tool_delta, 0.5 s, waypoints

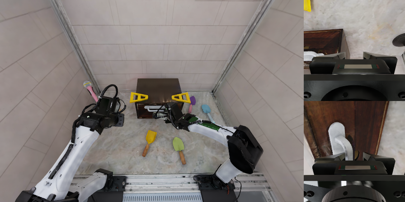R 100 659 449, -23 64 73, 1 75 -66, 36. L -189 563 336, 5 84 54, -100 1 8, 36. Camera 811, 0 77 64, 100 0 0

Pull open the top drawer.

R494492505501498500501 L500500500500500500501
